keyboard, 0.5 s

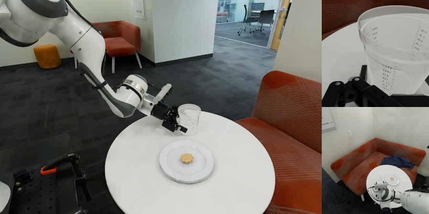R 100 477 641, 87 36 -33, -35 -1 -94, 85. Camera 509, -2 51 86, 100 5 0

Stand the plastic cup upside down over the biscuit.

> r8 w1 x8
